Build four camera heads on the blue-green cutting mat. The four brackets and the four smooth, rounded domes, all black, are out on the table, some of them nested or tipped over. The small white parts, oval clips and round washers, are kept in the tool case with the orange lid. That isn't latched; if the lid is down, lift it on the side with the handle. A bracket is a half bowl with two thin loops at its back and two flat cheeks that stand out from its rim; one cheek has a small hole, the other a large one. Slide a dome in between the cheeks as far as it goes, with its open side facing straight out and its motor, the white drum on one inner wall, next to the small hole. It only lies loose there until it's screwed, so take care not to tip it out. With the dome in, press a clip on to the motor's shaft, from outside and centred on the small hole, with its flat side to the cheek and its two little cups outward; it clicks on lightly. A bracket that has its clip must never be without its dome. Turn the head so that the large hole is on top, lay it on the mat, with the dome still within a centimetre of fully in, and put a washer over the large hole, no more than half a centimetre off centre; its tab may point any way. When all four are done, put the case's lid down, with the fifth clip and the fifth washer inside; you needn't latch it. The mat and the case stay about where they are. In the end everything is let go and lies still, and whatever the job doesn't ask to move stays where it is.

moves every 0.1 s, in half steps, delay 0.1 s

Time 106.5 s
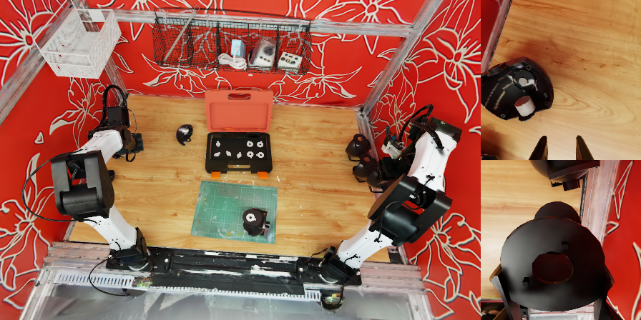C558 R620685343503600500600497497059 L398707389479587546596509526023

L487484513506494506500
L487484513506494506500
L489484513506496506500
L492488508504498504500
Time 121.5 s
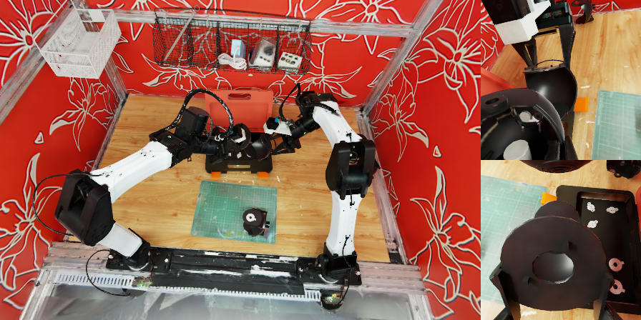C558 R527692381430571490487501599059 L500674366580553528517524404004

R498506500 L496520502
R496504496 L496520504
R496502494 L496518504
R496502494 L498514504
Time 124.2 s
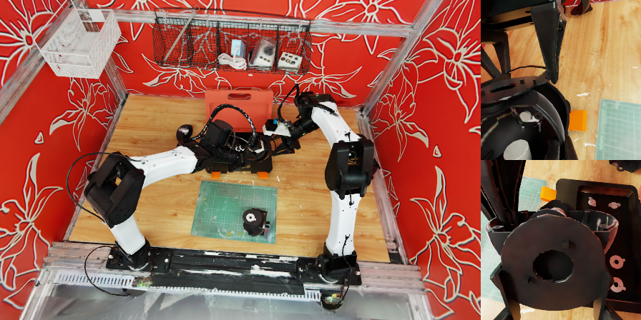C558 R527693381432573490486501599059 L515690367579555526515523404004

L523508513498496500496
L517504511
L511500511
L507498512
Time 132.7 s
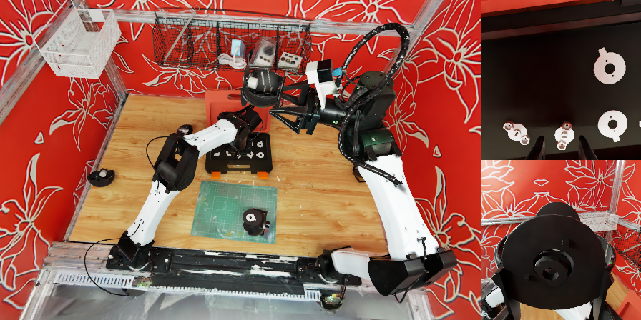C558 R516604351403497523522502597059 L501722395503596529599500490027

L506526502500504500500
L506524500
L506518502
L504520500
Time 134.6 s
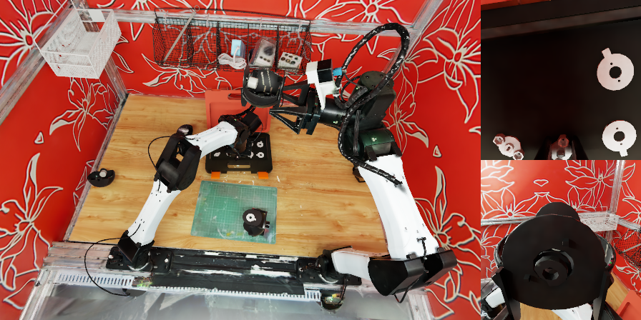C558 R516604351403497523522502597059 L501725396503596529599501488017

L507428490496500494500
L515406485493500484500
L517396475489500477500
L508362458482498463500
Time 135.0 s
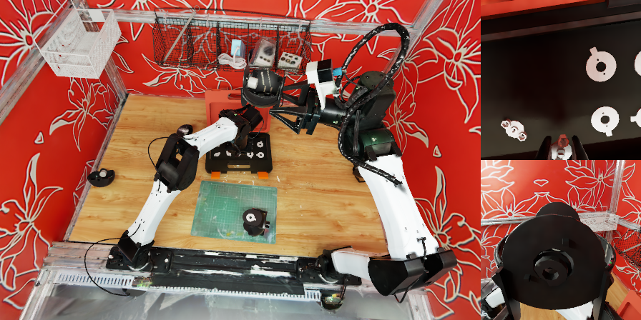C558 R516604351403497523522502597059 L502720394505597526599498488017

L499326450479494449500
L491292444479490439500
L489284439478488435500
L488296429474488435500
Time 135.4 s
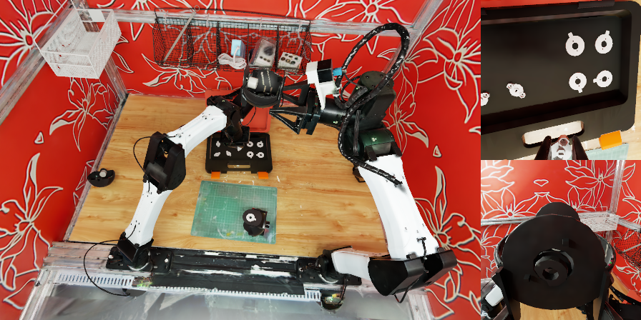C558 R516604351403497523522502597059 L501700390524596517597477491017

L492314420470490436500
L494320420468492436500
L492312422468492434500
L492300424470492432500
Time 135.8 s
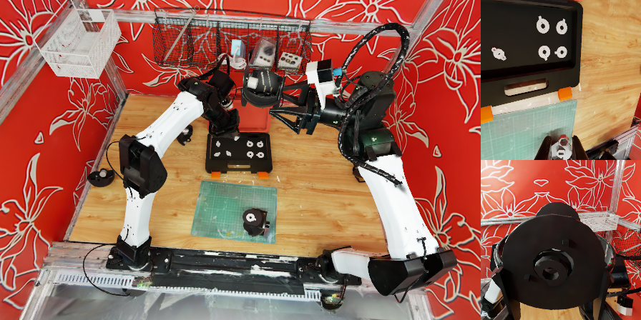C558 R516604351403497523522502597059 L498676383549587508587450502017

L490290420472492429500
L489288418472492429500
L489288416472494429500
L488290421472494429500
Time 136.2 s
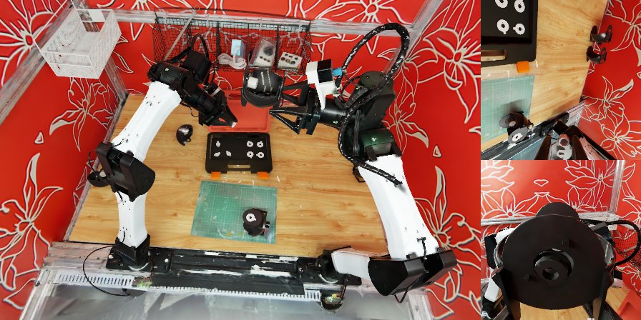C558 R516604351403497523522502597059 L496655378570571503570430514017

L486292421472494429500
L482290421474494431500
L482286425478496431500
L480290425484496435500
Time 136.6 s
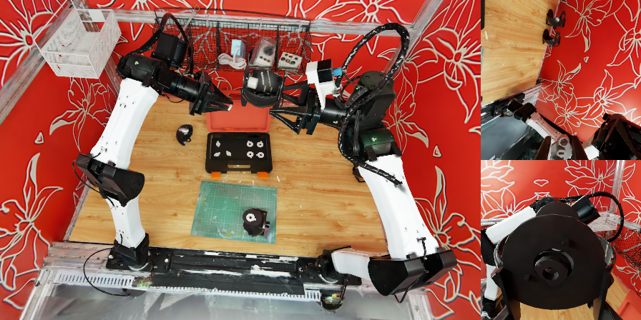C558 R516604351403497523522502597059 L493627371590544502541415531017

L478300427489498439500
L482336431495498448500
L486364437500500458500
L503400448504502470500
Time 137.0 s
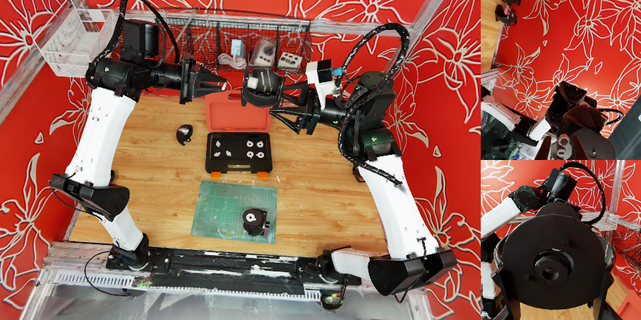C558 R516604351403497523522502597059 L490605364598521506517410540017

L515422453507504478500
L520444459507506484500
L522458459507508490500
L510458463510504491500
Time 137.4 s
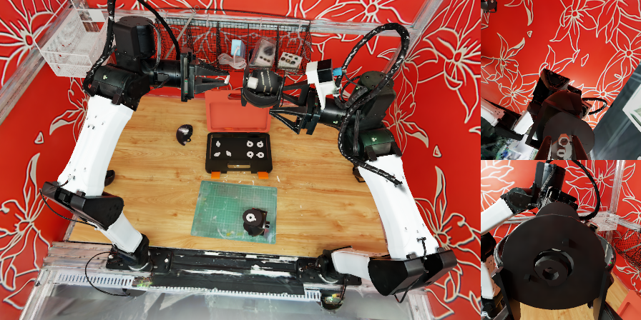C558 R516604351403497523522502597059 L492599361599512505509410542017

L502460466512502491500
L498462468512502493500
L496464468512502493500
L494464468510502493500
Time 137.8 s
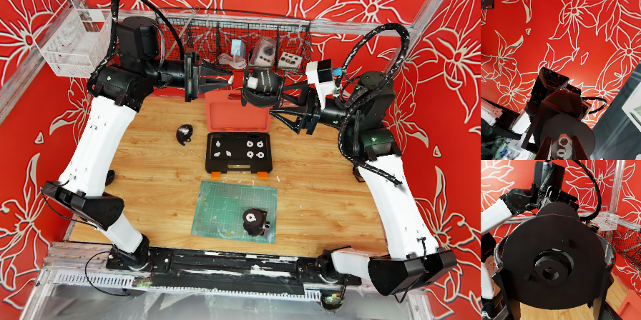C558 R516604351403497523522502597059 L494599361599512504509410542017

L494464468510502493500
L494464468510502493500
L494464468512502493500
L494466470510502493500
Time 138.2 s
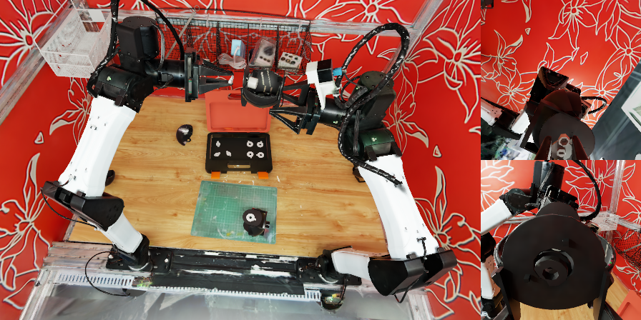C558 R516604351403497523522502597059 L494598360599511504508409542017

L495474478508502496500
L497488490
hold
L502502504
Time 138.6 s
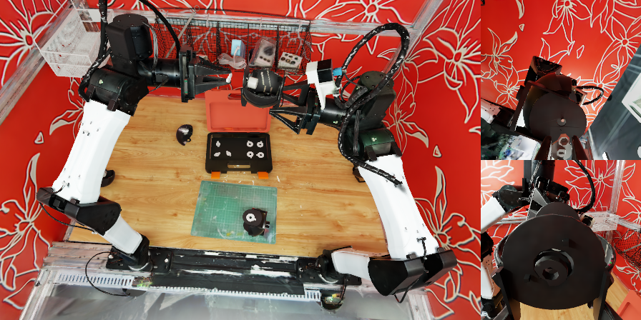C558 R516604351403497523522502597059 L493594356600508504506407537017

L502502504
hold
L502504504
L502506504
L502506504
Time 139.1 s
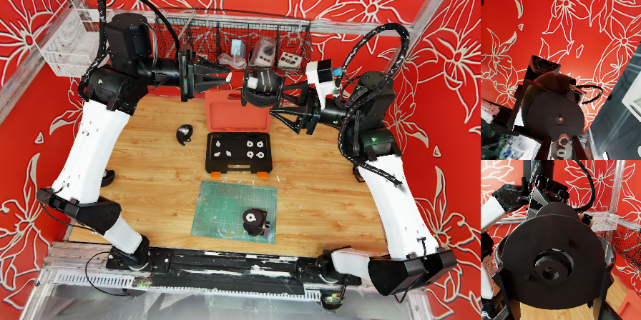C558 R516604351403497523522502597059 L493593356600508504506407537017

L502506502
hold
hold
hold
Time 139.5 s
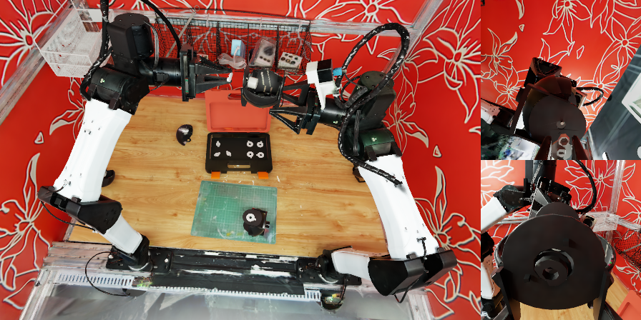C558 R516604351403497523522502597059 L494594357600508504506408538017

L504498502500498500500
L510496505502496498500
L520498505
L528500506502496496500
L529502508
L527504511500496498500
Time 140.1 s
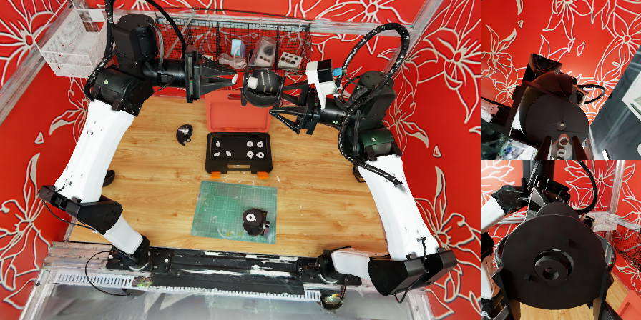C558 R516604351403497522522502597059 L497593355600508502506407537017

L519502511
L515502509
L508498508
L506500506
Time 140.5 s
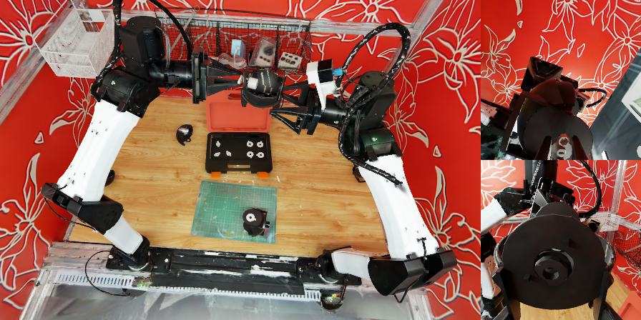C558 R516604350402497522521502598059 L499594356600508503506408538017

L506500506
L506500506
L508500506
L508500504
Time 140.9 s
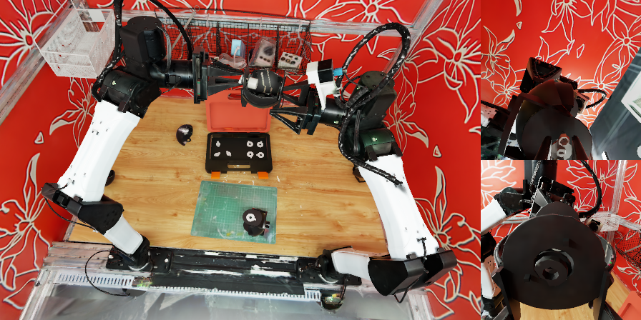C558 R516604350402497522522502598059 L500594356600507503506408538017

L508500506
L508500504
L506500504
L504500502
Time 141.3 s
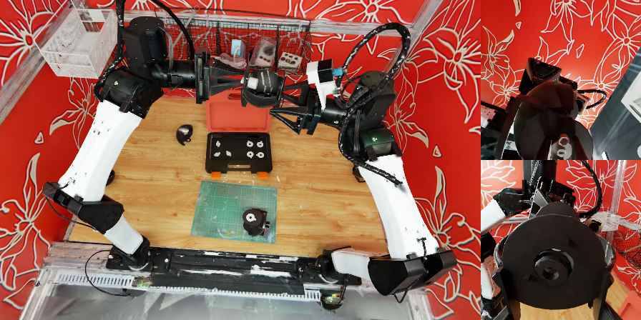C558 R516604350402497522522502598059 L501594356600507504505407537017

hold
hold
hold
hold
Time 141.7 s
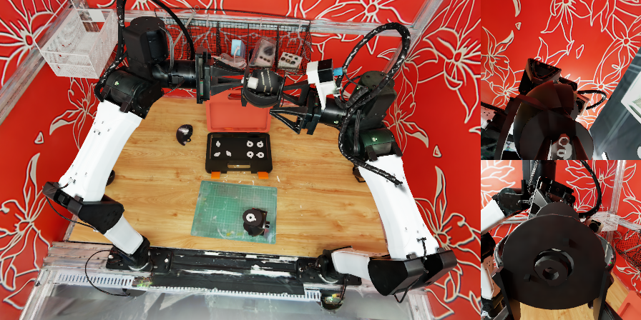C558 R516604351403497522522502598059 L501594356600507504505407537017

L502500500502502500500
hold
L498502494502506500514
L495502490502510500512
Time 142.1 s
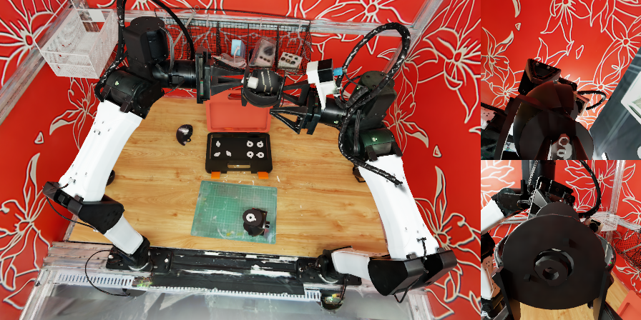C558 R516604351403497523523502597059 L501594356600507504505407537018

L476504497502508500508
R498506496 L456502504
R498506498 L447502511502502500500
R498506498 L443504517502496500500
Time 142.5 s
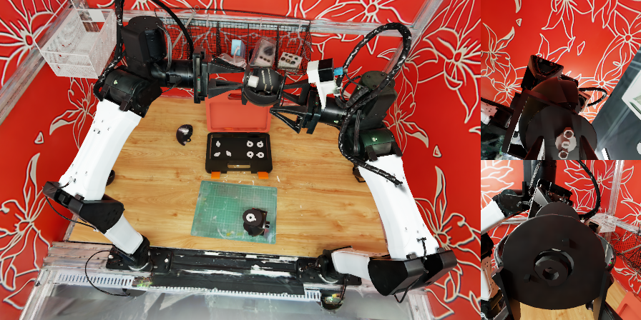C558 R516603351403497523523501597059 L499594356600507501506407537028

R498506498 L460504506
R498506498 L476502495
R500518506500502494490 L483496487
R503530514499508490490 L483498487508500502500
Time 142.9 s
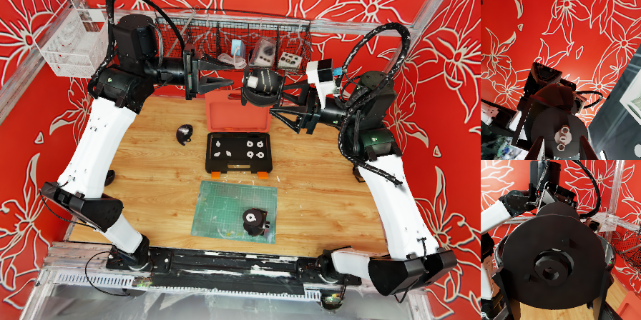C558 R516604351403497523523502597059 L495595360600507503505408538028

R509556518495520478490 L485502491508500504500
R515578521492532468490 L488506495508500504500
R521604513485540455490 L488512495516500505500
R526618499481546447490 L486516495524500507500
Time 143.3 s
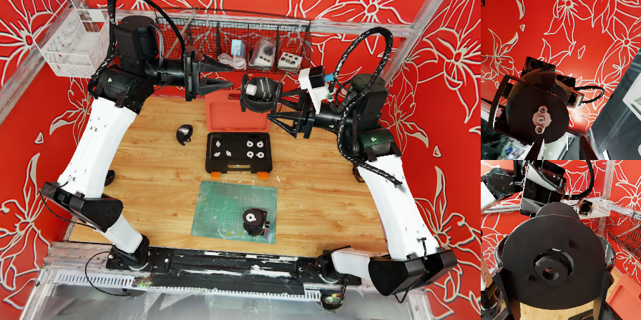C558 R516613354405508531531504595059 L495596359600508502507407536028

R529628486477546443490 L495548512535502516500
R533636484475548441490 L504580530544504526500
R533646488469548442490 L515614553550506535500
R534648492467548444490 L522638571554506541500
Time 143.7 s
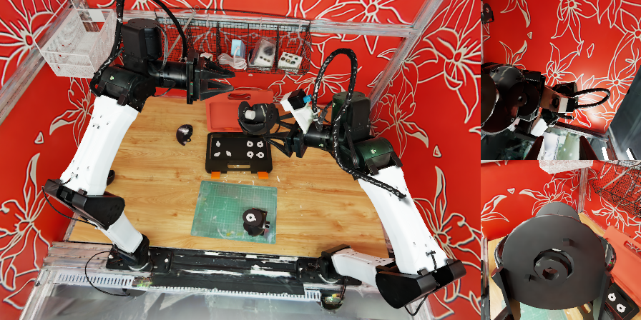C558 R517629351416533543547505588059 L495600360599512501512403523028

R532646492465548448490 L528654575557508547500
R532638490463548452490 L528654573559510549500
R529630488461548456490 L524650571563510549500
R524628491460548460490 L522646571565510548500
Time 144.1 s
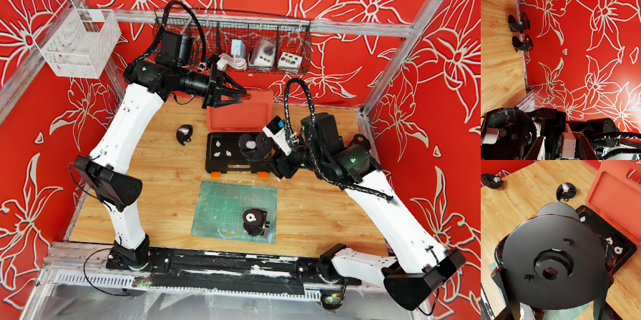C558 R519655346441567546565505576059 L502625374594534502534406496028

R520634493456548462490 L520646573567510548500
R517638489454546463490 L522650579565510548500
R515634489454544467490 L523656585565510550506
R513630489456542468490 L525656593565510548506
